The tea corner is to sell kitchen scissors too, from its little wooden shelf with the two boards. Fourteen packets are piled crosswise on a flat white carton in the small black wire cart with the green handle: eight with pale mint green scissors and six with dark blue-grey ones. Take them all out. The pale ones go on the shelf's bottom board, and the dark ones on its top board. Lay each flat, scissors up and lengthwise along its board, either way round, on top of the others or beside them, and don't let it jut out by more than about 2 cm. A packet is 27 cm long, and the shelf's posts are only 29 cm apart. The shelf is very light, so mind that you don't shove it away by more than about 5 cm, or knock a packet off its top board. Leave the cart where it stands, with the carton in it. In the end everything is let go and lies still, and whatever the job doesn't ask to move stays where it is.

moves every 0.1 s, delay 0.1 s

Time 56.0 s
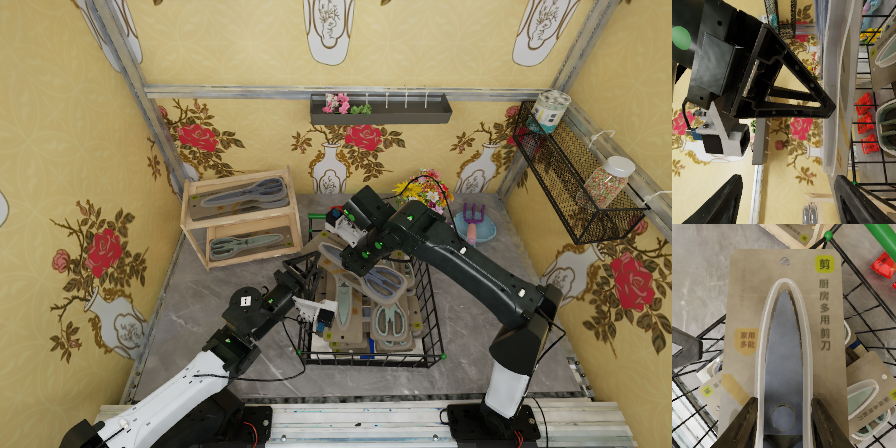C550 R511663353466589529564500576038 L495656349566499576500600501067

R498476503506501506490 L508509506497500502500
R498478503505501506490 L508511506497500502500
R499481502504501505490 L508515507496500503500
R499486501503500504490 L508517507495500504500
R499491501502500502490 L508516507495500504500
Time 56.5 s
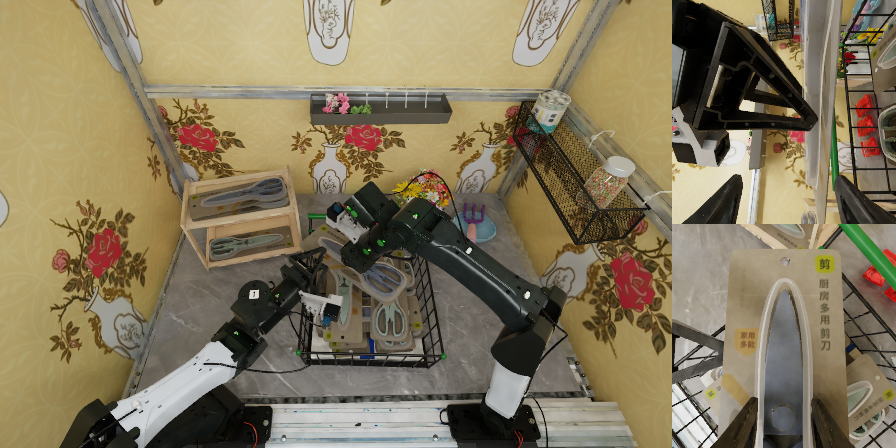C550 R511658354462587533565500576038 L497654352565497576501600503067

R499497501 L507515505495500504500
L506517505495500504500
R499503501 L506518504495501504500
R499504500 L505519503495501504460
R499504500 L504518502495501504460
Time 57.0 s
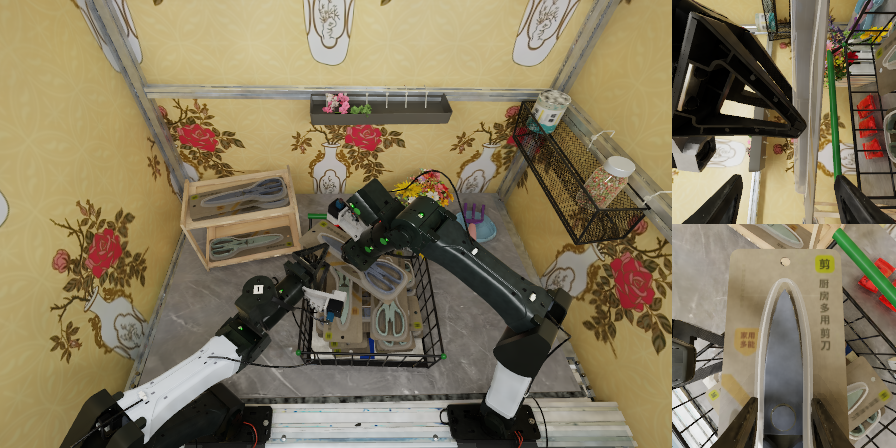C550 R511656354461586534565500576038 L499654354565498576501600502039

R499504500 L503517501495500504460
R500504500 L503516500496501504471
R500505499 L503513499497501503482
R501507498 L504508498
R501507498 L504508498499502503500
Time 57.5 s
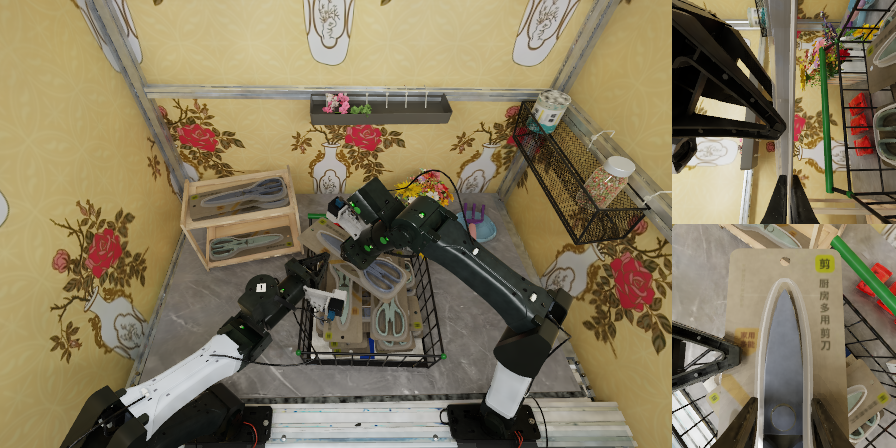C550 R510655354460585535565500576038 L498656354564501577500600499003

R501507498 L504508498499502503500
R501507498 L504508498499502503498
R501507498 L504508498499502503498
R501506498 L503508498499502503498
R501506498 L503507498
R500506499 L503507498
R500506499 L502507498
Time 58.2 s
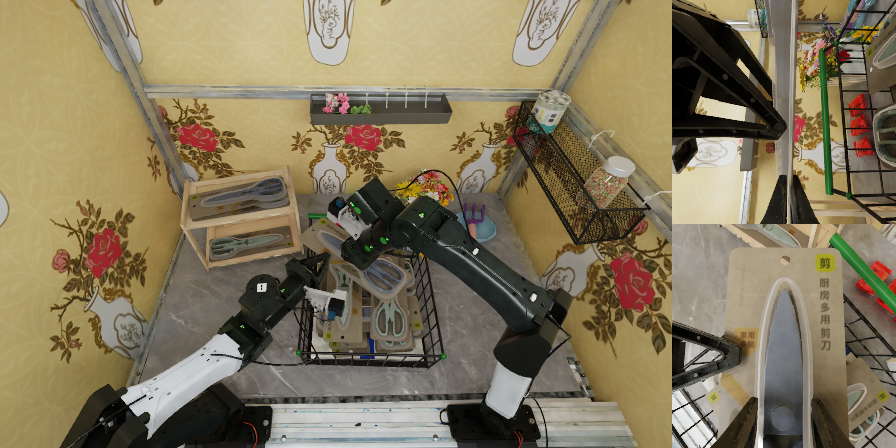C550 R511656354461585534566500575038 L499657354565501576500600498003

R500505499 L502506498
R500505499 L502506498
R500505500 L501506499
R500504500 L501505499
R500504500 L501505499
R500503500 L501505499
R500503500 L501504499
R500502500 L501504499
R500502500 L501503499
L501503499
L501503499
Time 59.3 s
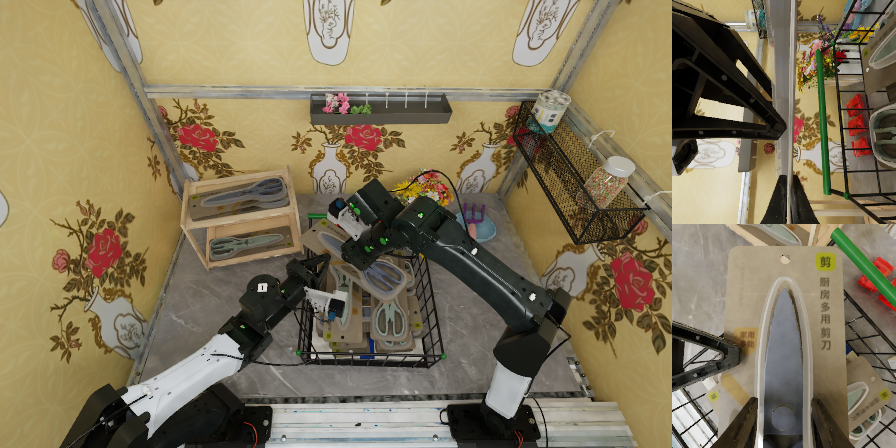C550 R511656354461586534566500575038 L499657354565502576499600498003

L501502499
L501502499
L501502499
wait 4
R500499499501499500517
R500499499501499500517
R503494496501499500515
R507484497501503503500 L492493507498494493498
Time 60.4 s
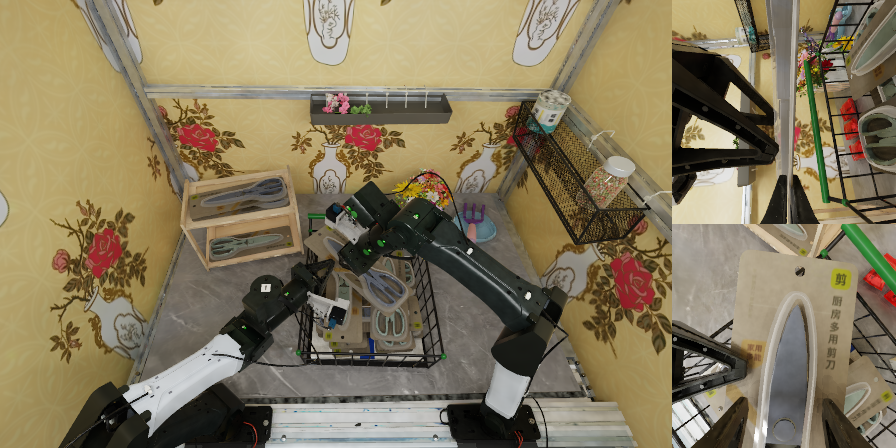C550 R510660352464588531562498578053 L503663351571509570487599499003

R511464498504506507500 L482487512498488491498
R512449499506508511500 L477489513497485492498
R510448501507508512500 L477489513497485492498
R512453502508513512500 L465490513496480493498
R516460503507519511500 L454491514495476495498
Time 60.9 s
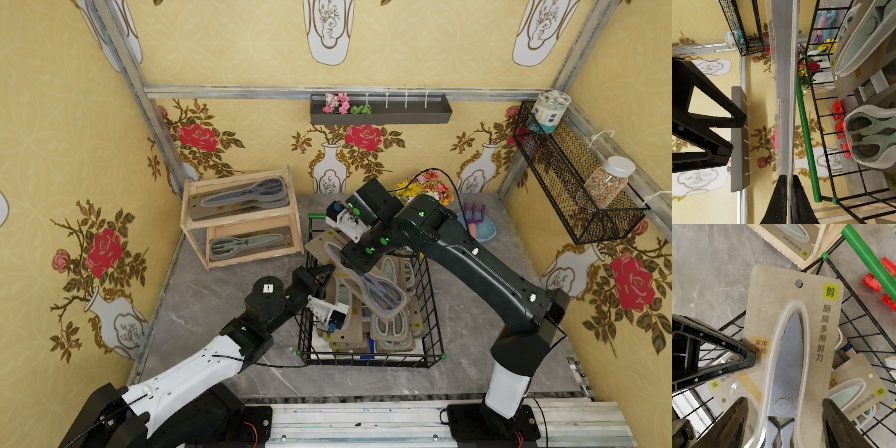C550 R512654352462587533562498578053 L500664351567513573485599497003

R520467502506525510500 L443488514495471496498
R523472500505529510500 L438486513496469496498
R521476500504526509500 L449487512496473495498
R522480501505527509509 L448486512497473494498
R523483501505529510509 L445482513497472494498
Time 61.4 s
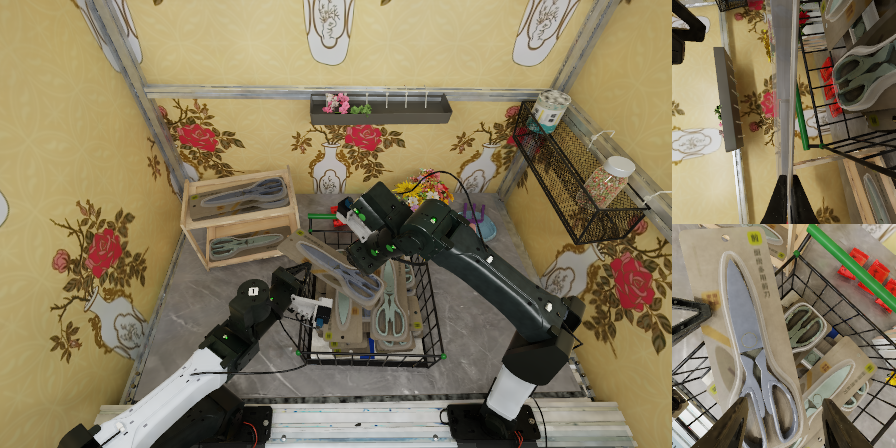C550 R517652350471586543578495562059 L484666353547521586479597488003

R521484500505526510505 L451477512499475493498
R520482501506528511500 L449469511501473492498
R520484502506530512500 L447466510502472491498
R518484503506526512500 L452468509502475490498
R519490502506528512500 L449465510503474489498
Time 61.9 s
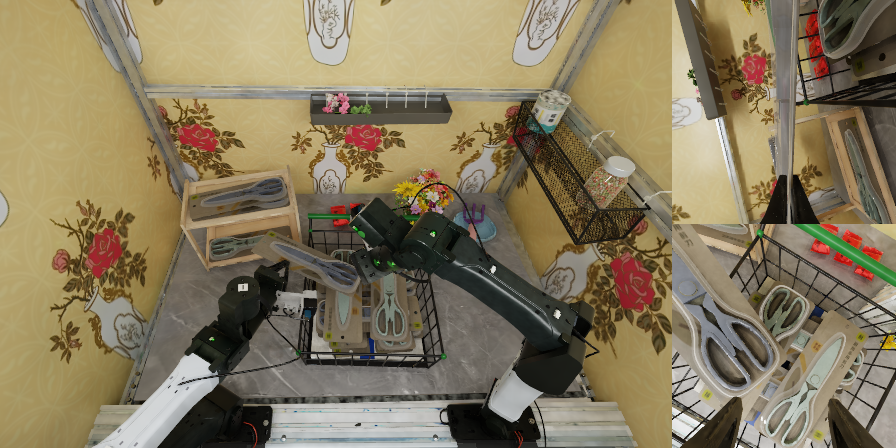C550 R522656347482586547589494545062 L470664355528526592477595480003

R520493501507530512500 L448464511503473488498
R517490501507526512500 L456465509504476487498
R517495502506526511500 L456465510504476486498
R518499502506527511500 L455467511504475486498
R520505500506526510500 L453468512504474486498
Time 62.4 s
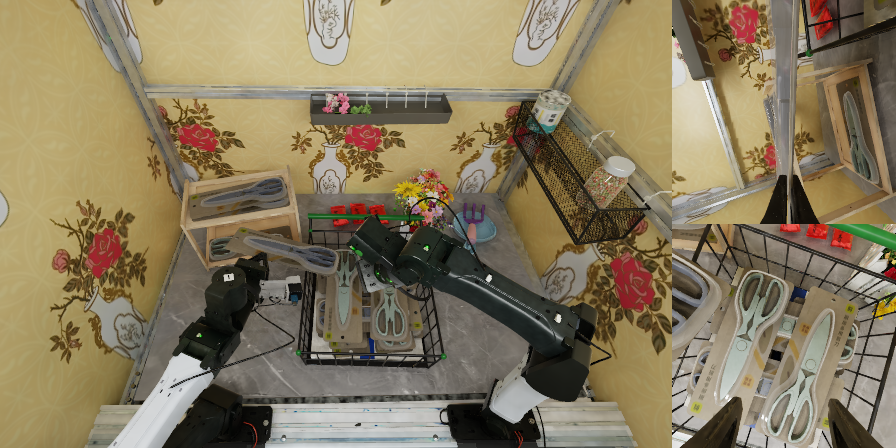C550 R528663345494587550597493525062 L458660358510529595481594473003

R518506499506525510500 L454467512505475486498
R516503502506523511500 L457469511505476487498
R514500504507521511500 L460468510506477487498
R512498504507519511500 L464469509507479487498
R511496504507517510500 L466470507508480487498
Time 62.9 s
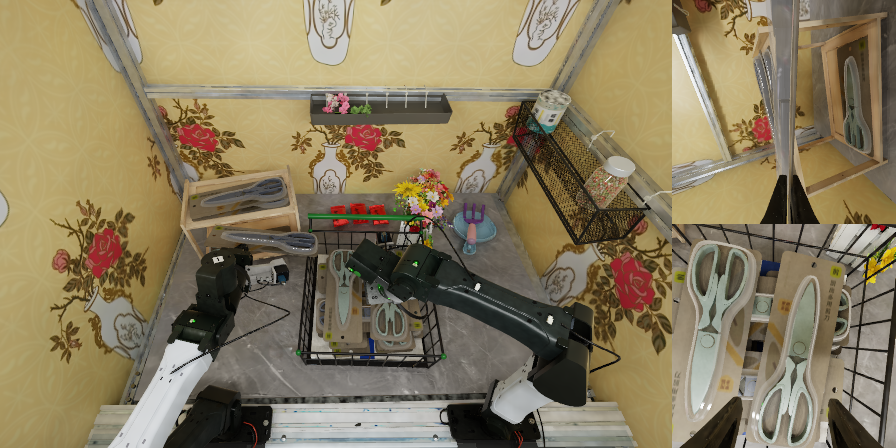C550 R533674342504588547599491508062 L447658362495534594488593466003

R507490505508514510500 L471471505509482488498
R506488506508513510500 L474471504509483489498
R506488506508513509500 L475470504510484489498
R507488506507512509500 L475470504510484489498
R507488506507512509500 L475470504510484489498
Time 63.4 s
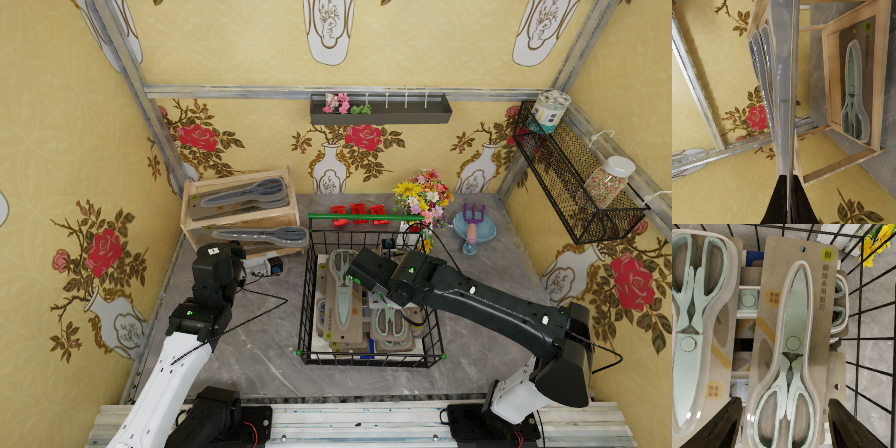C550 R535678341507588547600491501062 L442657364488536593492593463003

R507489506507511508500 L476470504510484489498
R507488506507511508500 L476470504510484489498
R507488506507511508500 L476471503511484489498
R506487506508511509500 L477471503511484490498
R506486507508511509500 L479472502511485490498
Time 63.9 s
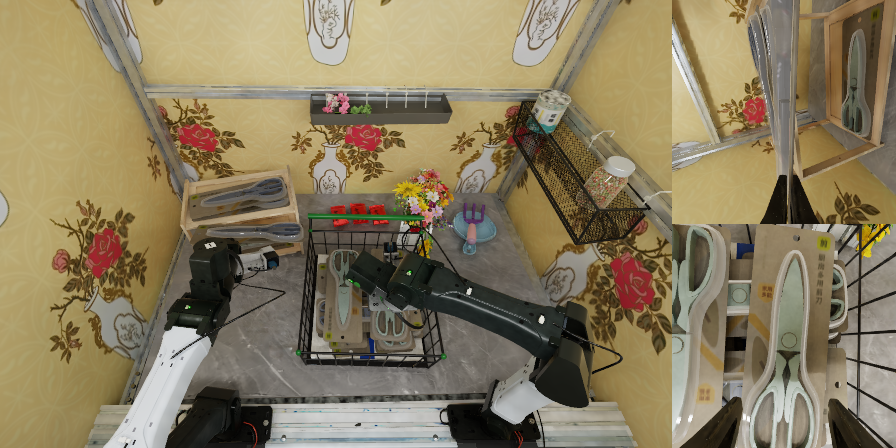C550 R536681341509588546600491498062 L439657365485537592494592462003

R505483507508510509500 L481471502511486490498
R504481508508509509500 L482471501511487490498
R504481508508509508500 L482471501511487490498
R504481507508509508500 L482471501512487491498
R504481507508509508500 L483472501512488491498
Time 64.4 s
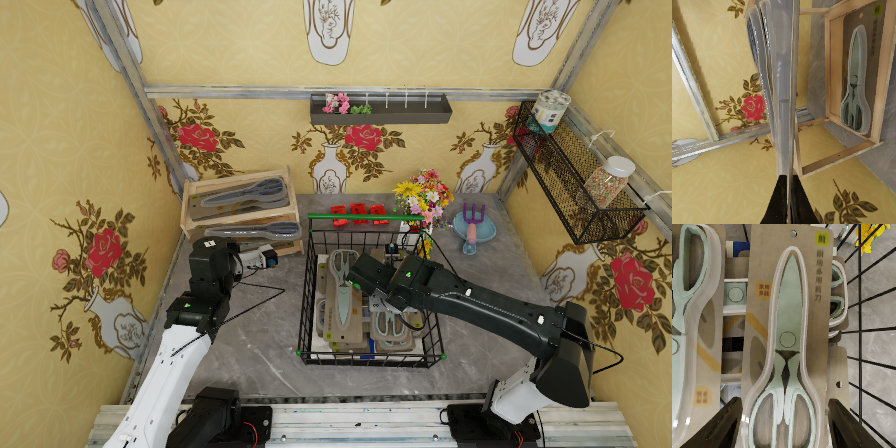C550 R536681341509588546600492496062 L438656365483537591496592462003

R504483507507507507500 L486475501511489491498
R503489505505505505500 L490479501509492492498
R501495504502503503500 L494485500507494494498
R500500502 L497491500505497495498
L499497499503498497498
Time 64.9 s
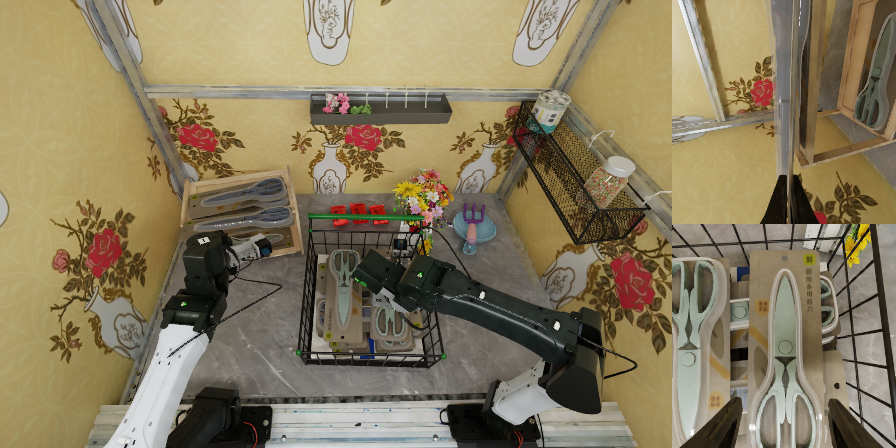C550 R536676342506585552600499490062 L434650366476530592505595470003

hold
hold
L502503500
L502505500
L502505500
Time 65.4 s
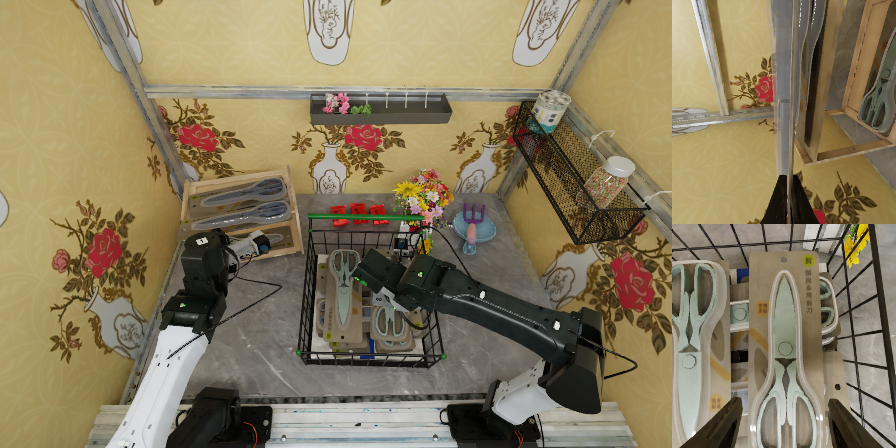C550 R537676342506585552599499490062 L434649366476529593507596472003

L501505500
L500505500
L500505500
L500505500
L501504500
L501503500
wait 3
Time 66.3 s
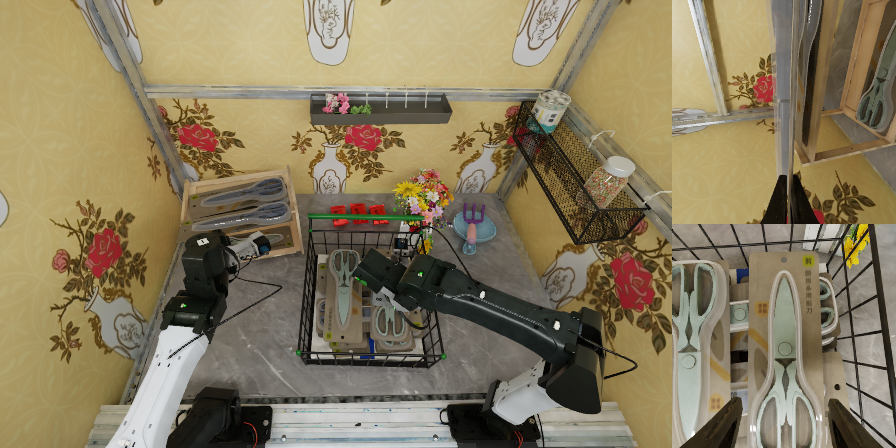C550 R537676342506585552599499490062 L434649365476529592507596472003

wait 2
R494504506501499501500 L501496508501502500498
R490506512502497503500 L501493515503503500498
R491517522503496503500 L497494529503502500498
R495527528502496502500 L493493539504501500498
R495523523502497502500 L494488532504501500498
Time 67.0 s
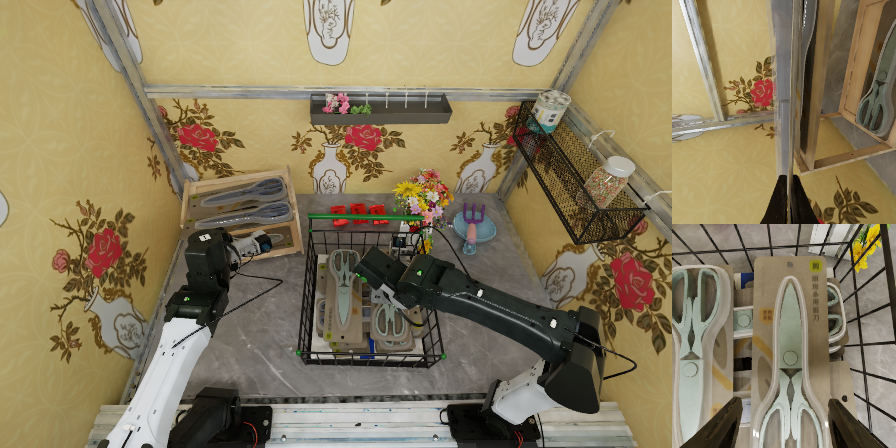C550 R537682348504585552600500491062 L433654373476533592506595468003

R495523520501498502500 L494482534506501499498
R496523517501499502500 L493478537507501499498
R498521514 L493479534507501499498
R498522511 L492486536505501500498
R496520509 L492488538504501500498
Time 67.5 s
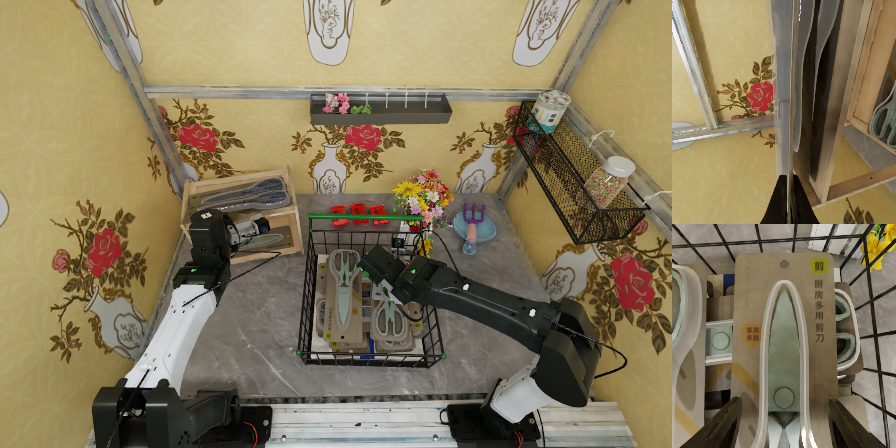C550 R538691353505585552600500491062 L430654384476532592506595468003

R495515507 L493485534505501500498
R498515505500500500500 L491485535506500500498
R500514503499500499500 L491486534506500500498
R501514501 L492495528503500500498
R500514501 L494505518501500499498
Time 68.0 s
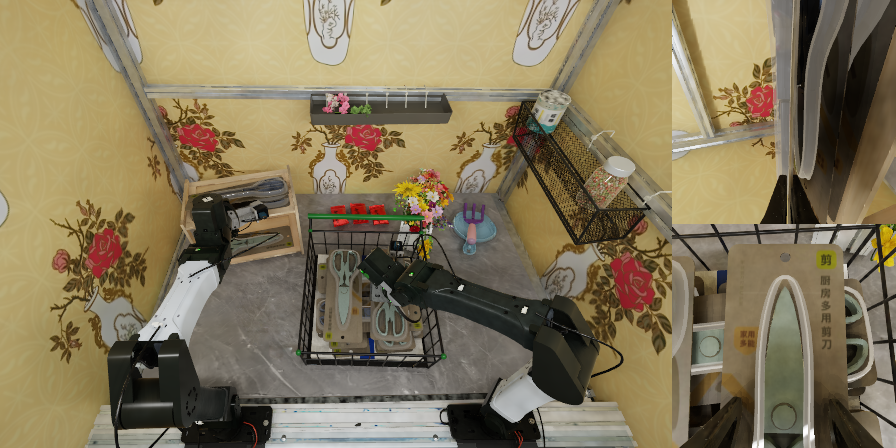C550 R538694354504585552600500492062 L427655397476531592506595469003

R501514501499501499460 L497511506495500498534
R501514501499501499460 L498519500489500497534
R500514499498500499460 L498518501485500496522
R500514498497500499463 L498514503483500496500
R501515497497500498463 L497507505487500496500
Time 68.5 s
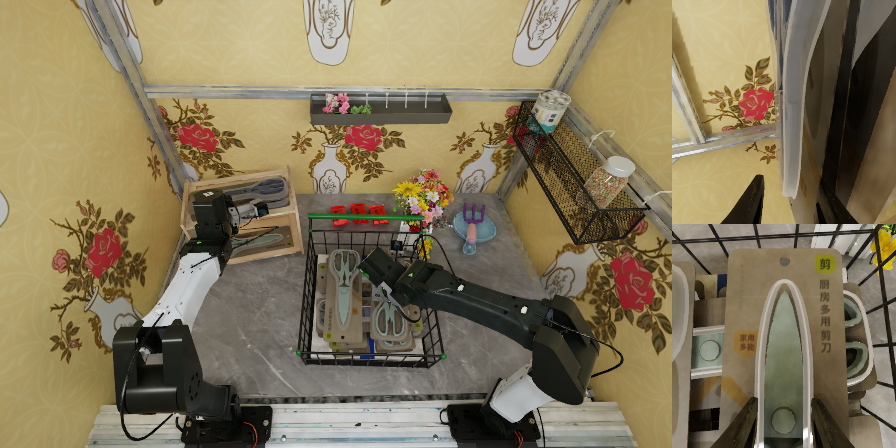C550 R538694354504584553600500492038 L427656399477538589507592462035

R502515497497500498463 L497505504490500496500
R506510494495500496490 L499509495492500497500
R510505491493500494490 L500512487493499497500
R509490491494500494490 L503510477494500498500
R507475493495500495490 L507508468495500498500
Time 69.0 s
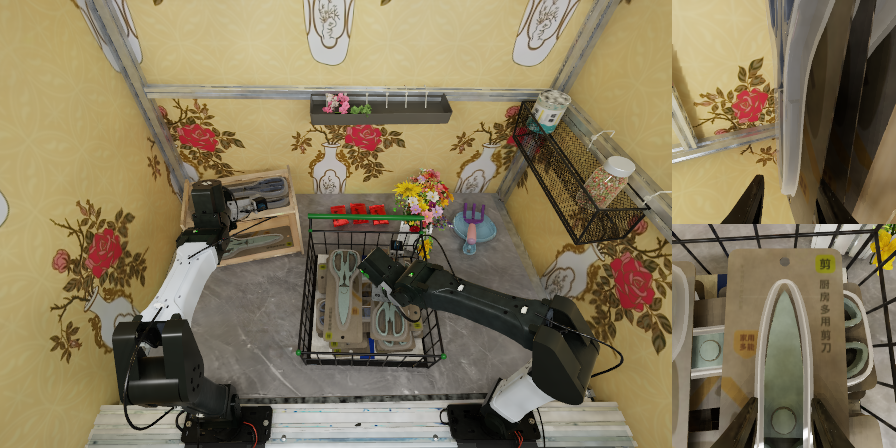C550 R539694354505585552600499492038 L427657398477543588509590458035

R505473494496500496490 L507504471496500499500
R497470500499497500490 L511500476499504499500
R491470503501494501490 L517504481500507499500
R485473502500488501490 L526511477501512500500
R481474501500482501490 L535508474503517501500
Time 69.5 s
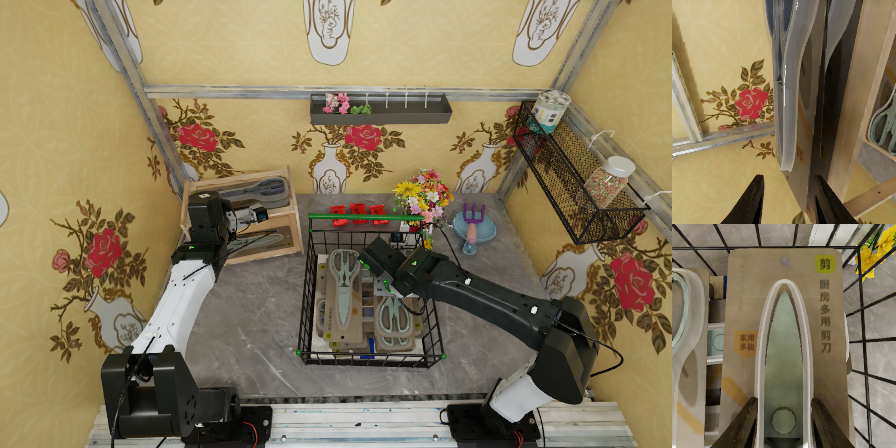C550 R537683354503586550600497499038 L433656387484540590506592461035

R478476499500478500490 L539504472506520501532
R476476498500476500490 L540500472507520501532
R479478499500481501490 L530500480505516501517
R478477499500480501490 L531502480505516500500
R477477498500479501490 L533505478505516500500
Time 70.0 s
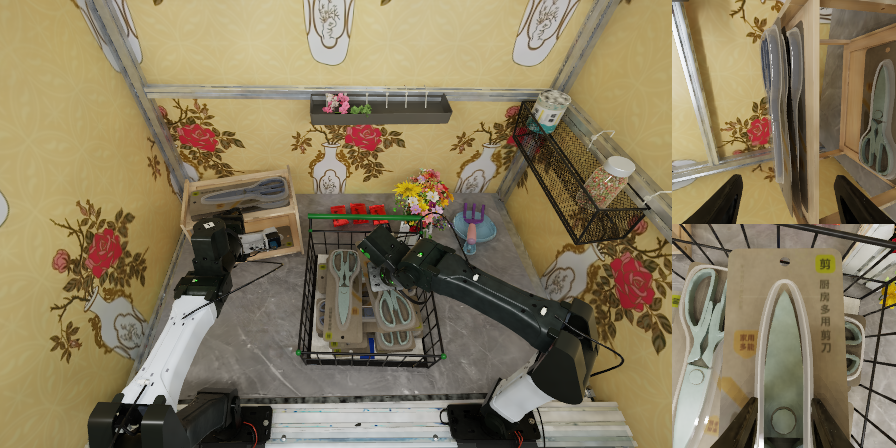C550 R531677353491587548597497523038 L445656378503530595499595470067

R480481498500482501490 L528508481503514500500
R478480498500481501490 L530505480504515500500
R476479497500479501490 L532503479505515500500
R479481498500482501490 L527506481502513500500
R478479498501482502490 L530505479503514500500
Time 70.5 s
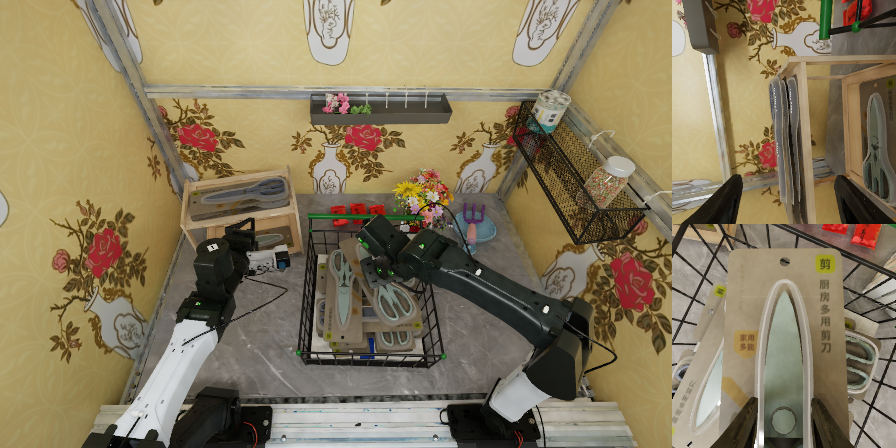C550 R525671353482588545591497542038 L456656370519523595495597477067

R478478498501481502490 L531504479504514499500
R481481499501484502490 L525509483502511499500
R481481499501485503490 L528508481503513499500
R481481498500484502490 L530505480504513499500
R483483498500487503490 L525506483503511499500
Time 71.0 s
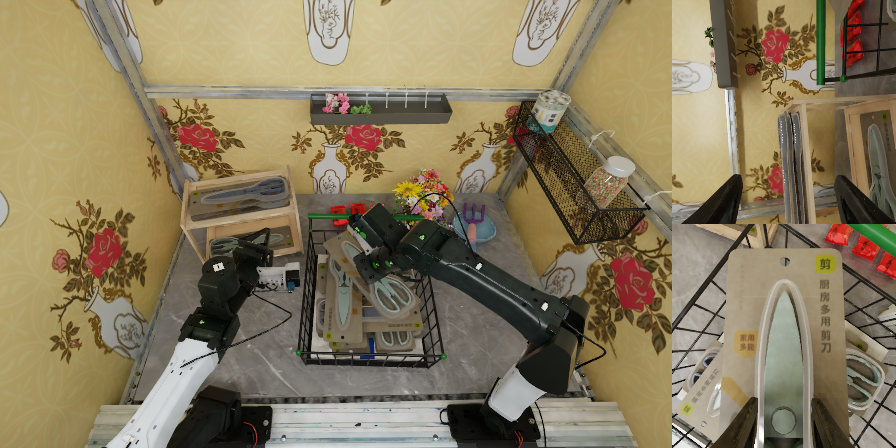C550 R520666353474588540581498558038 L466656363533515593494599486067

R483483499501488503490 L529504482503512499500
R485484498500488502490 L531504481504513498500
R487485500501490502490 L525506484502510499500
R486484501501490503490 L526507483502511498500
R487485499501490503490 L528505482503511498500
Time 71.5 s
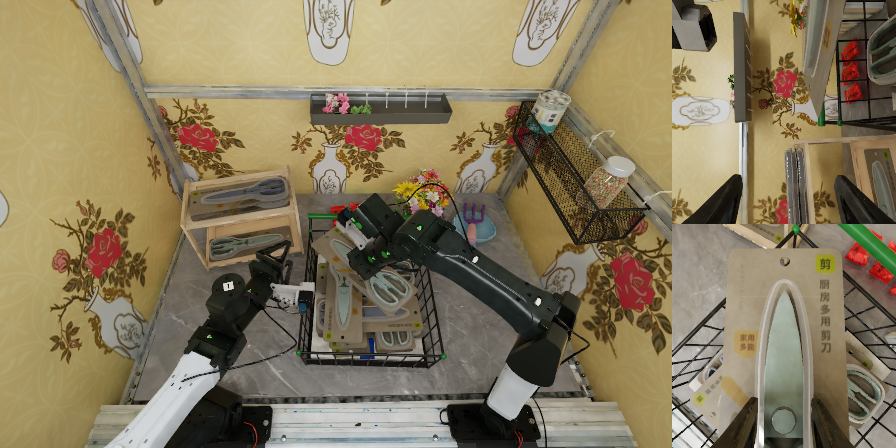C550 R516663353469588537573498568038 L477656355548507587495600494067

R486484501501490503490 L532508480503513498500
R486484501501490503490 L531508480503512498500
R487485501501492503490 L525505484503510497500
R488486502501494504490 L522504486502508497500
R491488501501496504490 L519504496500505498500
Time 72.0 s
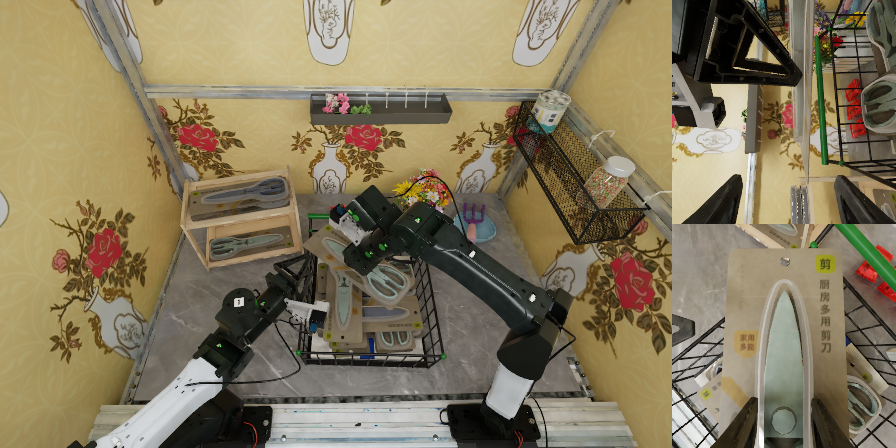C550 R512659353465587534567498575038 L490656347563500577499600502067

R493490501501497504490 L518506505498503500500
R494492501501498503490 L514508512497501501500
R494492501501499503490 L512507514496500501500
R494491501501499503490 L508498510
R494491501501499504490 L507489509
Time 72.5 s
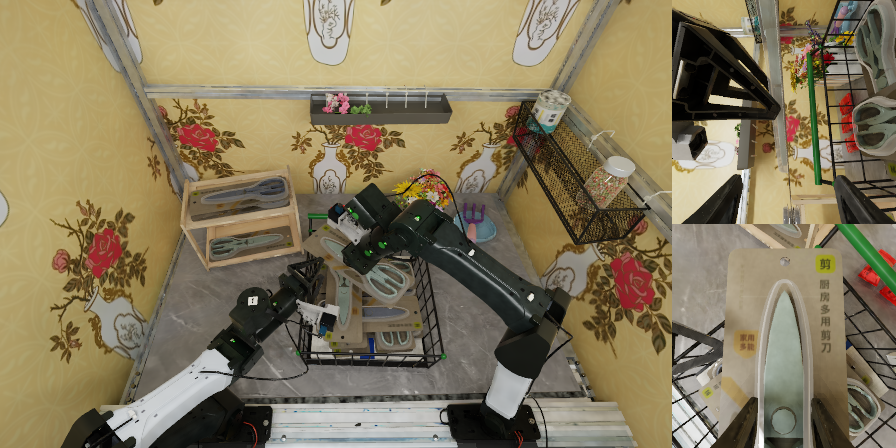C550 R512659353464587533566498576038 L496661349566503575497600499067

R495492501501499503490 L507490509
R496495500 L507495509
R497496501 L507498509
R498499500 L507497509
L506496508498499500500
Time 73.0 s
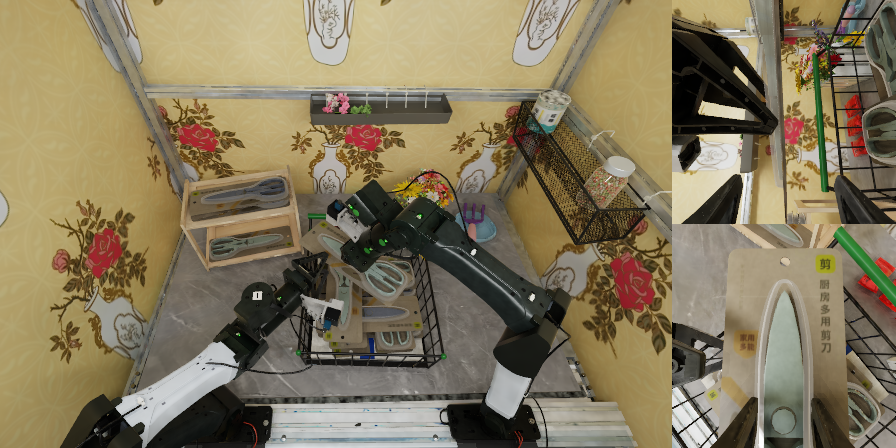C550 R511657353462586534565499576038 L498659351566501575498600500067

L505496507
L505497507
L504500506497499501460
L503501505497499501460
L502500504498499500460
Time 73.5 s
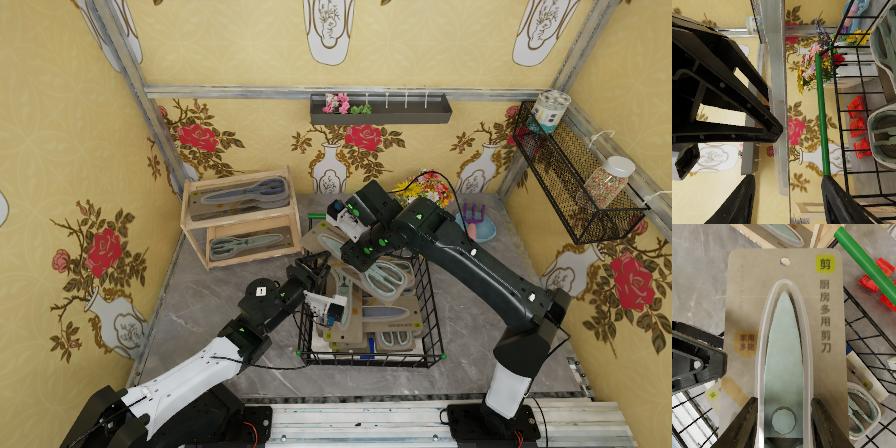C550 R511657353462586534565499576038 L499658353566501575498600501024

L502501504497499501471
L502501504497500501482
L502501503
R501502500 L502502502
R501502499 L502502502
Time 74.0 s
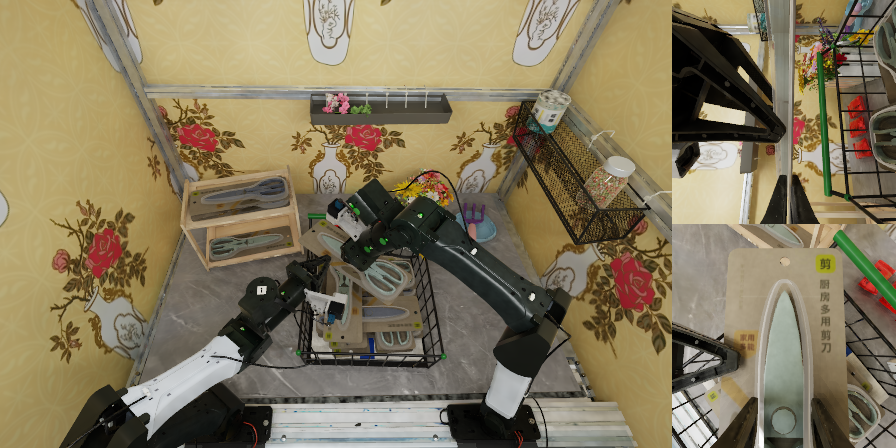C550 R511656354461586534565500576038 L499657353565501576499600499003

R500502499 L501503502
R500502499 L501503501
R500502498 L500503500
R500502498 L500503500
R500502498 L500502500
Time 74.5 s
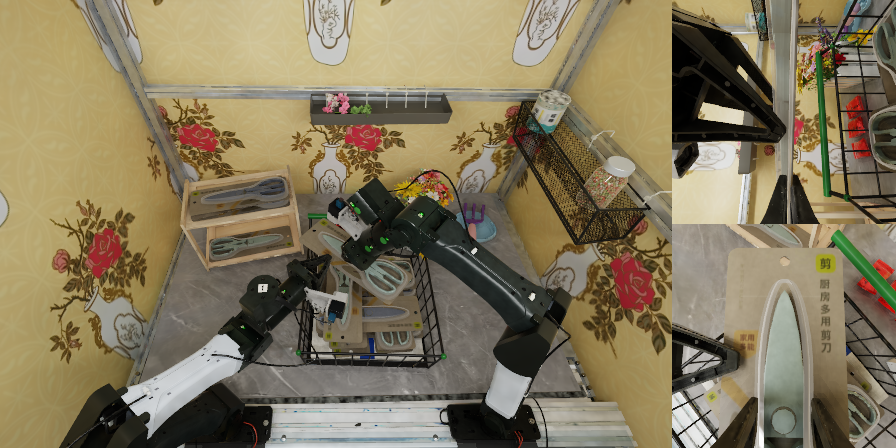C550 R511656354461586534565500576038 L499657354565502576499600498003

R500502498 L501502500
R500502498 L501503499
R500502498 L500502500
R500502498 L500502500
R500501498 L500502500
R500501498
hold
R500501498500500499517
R501501498499500499517
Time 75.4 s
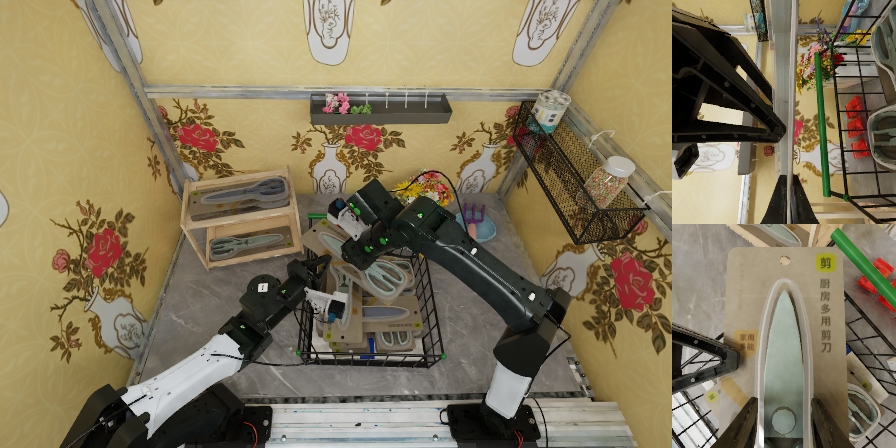C550 R511657354461586534566499575038 L499658354566503575498600498003

R505497494498500499515 L500502500
R512491496 L500495499500499496498
R515475499500503502500 L494492498500498494498
R514458501503505506500 L488495498498497494498
R512459504504505507500 L488495498498497494498
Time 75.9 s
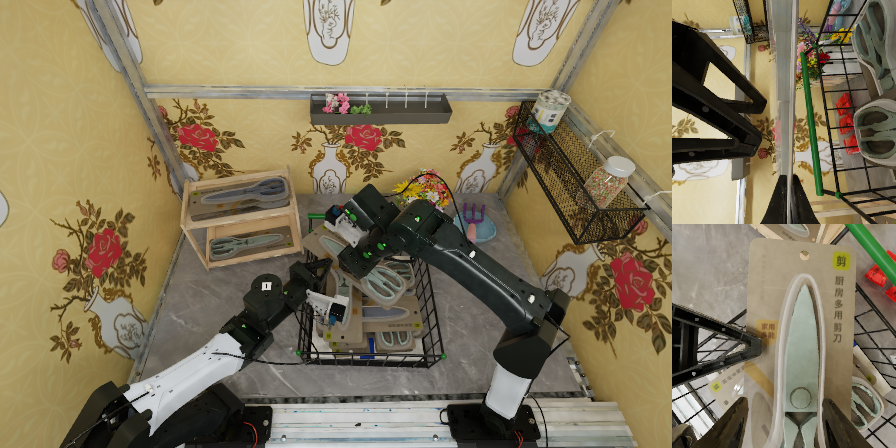C550 R511654350462587533564498577053 L500661354566509575491600496003

R511471507504511506500 L476499497497494494498
R511484508502516505500 L465506496494491494498
R510486507502515505500 L467508496494492495498
R508488504502517505500 L465509496494492494498
R507491502502519505500 L463510496494491494498
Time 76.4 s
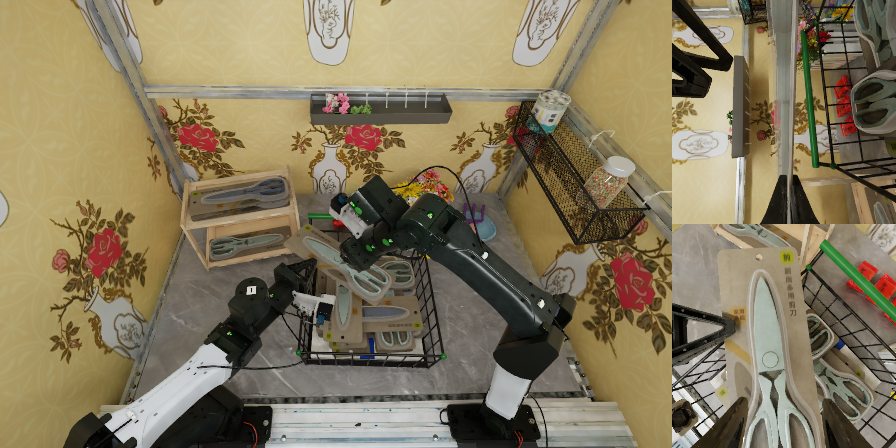C550 R511650351465585540573498568053 L487661353557509581493600493003

R506493501503521505500 L456512496493490494498
R506494501503522506500 L455509495494489493498
R506493502504523507500 L456509495495490493498
R507490504504521507500 L466511495495492493498
R506491504504521507509 L466513496495492493498
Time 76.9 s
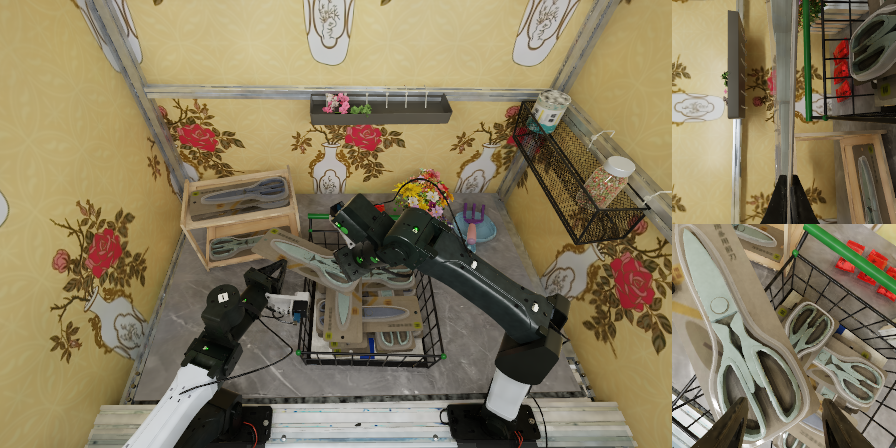C550 R510654347474585546584497554053 L470662353544510589497599491003

R506494504503522507509 L465512497496491493498
R506497503503520506505 L465510497497491493498
R505501503502520505500 L464509498498490494498
R505504503502520505500 L464509498498490494498
R505506504502519504500 L464509499498489494498
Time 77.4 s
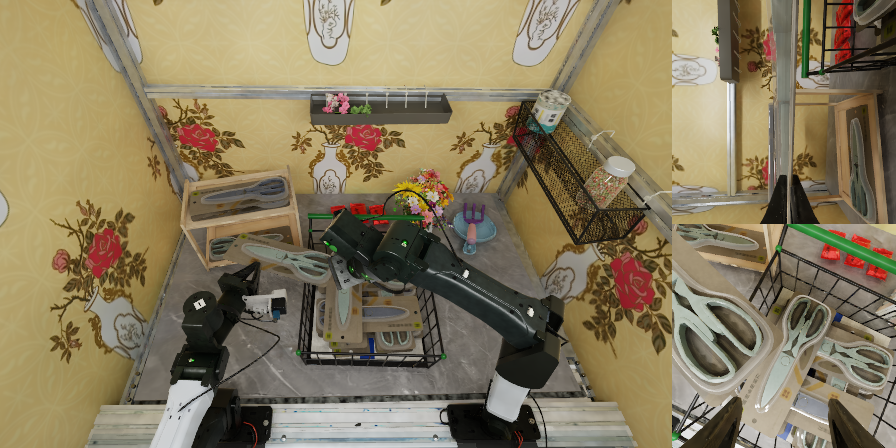C550 R509656344481584552593499536062 L451664353527510596501599489003

R504512503501519503500 L463511500499488495498
R503513503500519503500 L463512501500487495498
R502513504500518502500 L465512501500487495498
R502517504500517501500 L465511504502484497498
R504520503500517500500 L463511506503482498498
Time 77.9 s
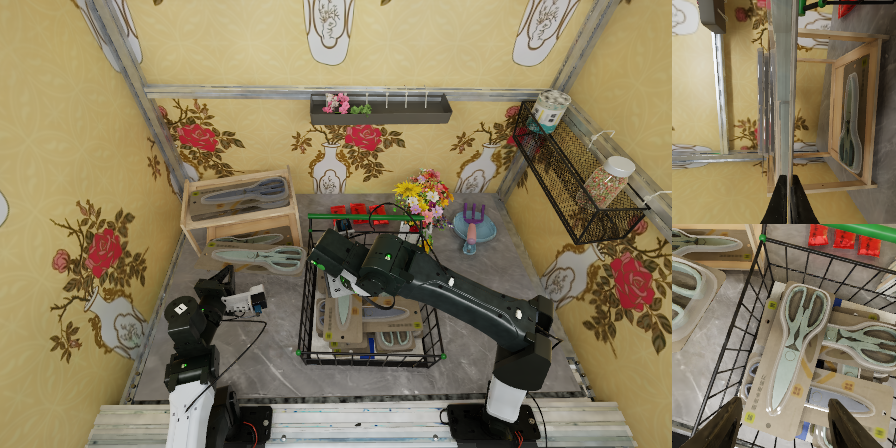C550 R508661342487584553597501523062 L438669353510514598504599485003

R507514504500514500500 L472507505504485498498
R506513504500513501500 L475511507504485499498
R506513505500513501500 L479514508505485500498
R506516504500513500500 L484522511503485500498
R504518504500513500500 L490527512502486499498
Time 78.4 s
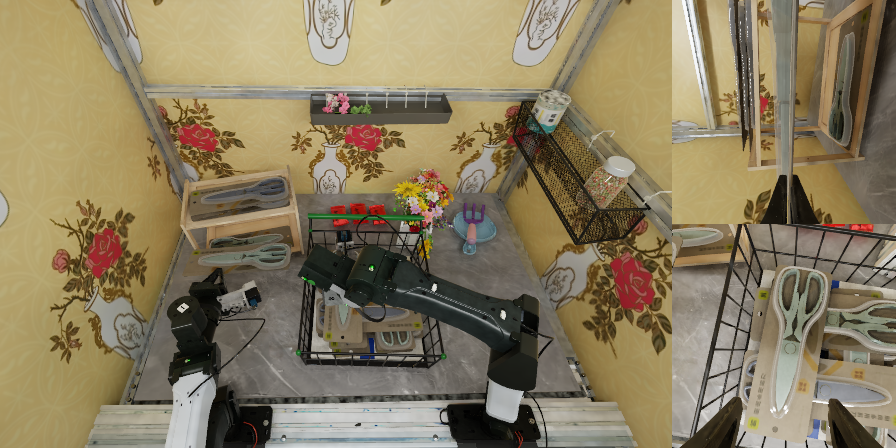C550 R508669339495585552599500510062 L430682357493522597505597478003

R504517505500513500500 L495520512504488500498
R504515505500512500500 L495513511506488500498
R504512506501511500500 L496509509507489499498
R505511506501510500500 L497504508508490499498
R506506507501508500500 L496496505509492497498
